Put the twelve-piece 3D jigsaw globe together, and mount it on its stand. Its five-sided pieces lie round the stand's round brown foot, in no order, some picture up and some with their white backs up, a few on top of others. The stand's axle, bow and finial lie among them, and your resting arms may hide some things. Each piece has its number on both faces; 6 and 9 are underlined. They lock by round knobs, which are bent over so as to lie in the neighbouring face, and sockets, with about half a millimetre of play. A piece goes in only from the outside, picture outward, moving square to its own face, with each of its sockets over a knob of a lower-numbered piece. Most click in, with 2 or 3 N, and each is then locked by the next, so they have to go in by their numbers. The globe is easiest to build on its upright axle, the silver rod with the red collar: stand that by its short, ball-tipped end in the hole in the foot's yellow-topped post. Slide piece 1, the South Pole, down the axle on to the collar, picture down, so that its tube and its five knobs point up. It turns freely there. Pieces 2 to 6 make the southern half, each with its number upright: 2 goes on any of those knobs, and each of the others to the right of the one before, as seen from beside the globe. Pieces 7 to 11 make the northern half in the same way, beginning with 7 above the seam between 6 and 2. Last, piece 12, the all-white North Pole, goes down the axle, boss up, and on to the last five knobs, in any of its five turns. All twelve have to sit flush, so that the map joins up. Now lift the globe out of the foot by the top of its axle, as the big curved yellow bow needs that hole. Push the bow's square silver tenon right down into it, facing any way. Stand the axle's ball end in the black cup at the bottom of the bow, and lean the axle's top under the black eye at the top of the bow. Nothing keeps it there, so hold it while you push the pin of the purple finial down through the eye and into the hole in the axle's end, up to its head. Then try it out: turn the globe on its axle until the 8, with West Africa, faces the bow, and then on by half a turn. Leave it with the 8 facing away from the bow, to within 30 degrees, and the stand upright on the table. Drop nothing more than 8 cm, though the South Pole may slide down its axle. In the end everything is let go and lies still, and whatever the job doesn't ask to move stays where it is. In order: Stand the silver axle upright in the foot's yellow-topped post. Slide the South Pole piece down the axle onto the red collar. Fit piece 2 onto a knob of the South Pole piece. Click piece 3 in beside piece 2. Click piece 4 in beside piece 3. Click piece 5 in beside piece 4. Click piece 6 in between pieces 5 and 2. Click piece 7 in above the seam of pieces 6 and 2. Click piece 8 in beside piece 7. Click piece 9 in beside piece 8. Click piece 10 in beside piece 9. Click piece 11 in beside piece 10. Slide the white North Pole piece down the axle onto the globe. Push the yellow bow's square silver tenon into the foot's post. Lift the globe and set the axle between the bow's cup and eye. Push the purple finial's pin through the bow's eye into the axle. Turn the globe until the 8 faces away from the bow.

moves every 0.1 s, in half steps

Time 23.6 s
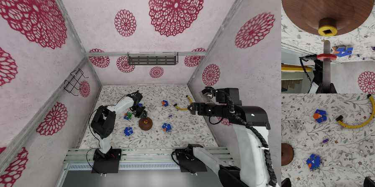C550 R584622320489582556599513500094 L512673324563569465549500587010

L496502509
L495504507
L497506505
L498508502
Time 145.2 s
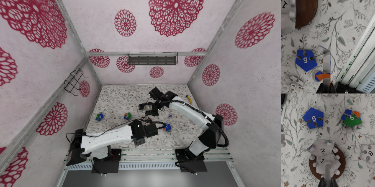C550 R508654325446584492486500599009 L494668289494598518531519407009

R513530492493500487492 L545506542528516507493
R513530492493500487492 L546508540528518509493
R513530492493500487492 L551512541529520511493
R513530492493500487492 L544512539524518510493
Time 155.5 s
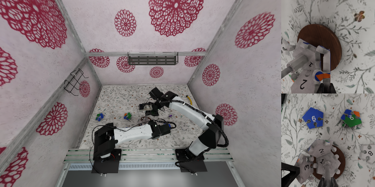C550 R508654325446584492486500599010 L514679306492590544518545412008

R513530492493500487492 L495492507500496502493
R513530492493500487492 L496492509
R513530492493500487492 L495492507
R513530492493500487492 L495494505
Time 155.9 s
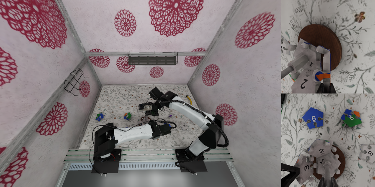C550 R508654325446584492486500599010 L514678306492589544518545412008

R513530492493500487492 L493494507
R513530492493500487492 L495492507
R513530492493500487492 L495492507
R513530492493500487492 L495492507
R513530492493500487492 L495494507
R513530492493500487492 L495494507
R513530492493500487492 L495496507
R513530492493500487492 L496498503
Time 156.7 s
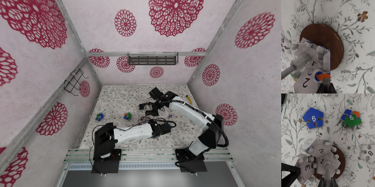C550 R508654325446584492486500599010 L513678307492589544519545413008

R513530492493500487492
R513530492493500487492
R513530492493500487492
R513530492493500487492
R513530492493500487492
R513530492493500487492 L502500502500502498493
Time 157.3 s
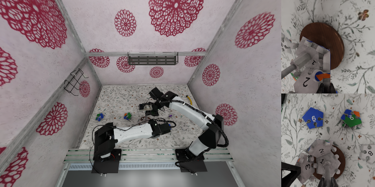C550 R508654325446584492486500599010 L513678307491589544519545413008

R513530492493500487492 L502500502498504498493
R513530492493500487492
R513530492493500487492 L502500502
R513530492493500487492 L502500502
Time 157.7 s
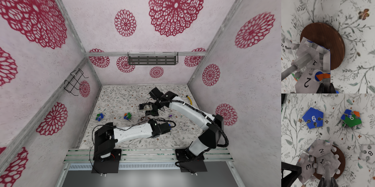C550 R508654325446584492486500599010 L513678308491589544517545412008

R513530492493500487492
R513530492493500487492
R513530492493500487492 L500500500
R513530492493500487492
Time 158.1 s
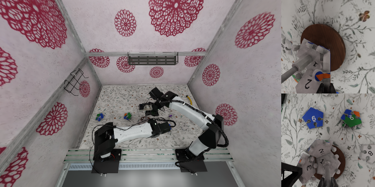C550 R508654325446584492486500599010 L513678308492590544517544412008

R513530492493500487492
R513530492493500487492 L498498500
R513530492493500487492
R513530492493500487492 L496496501
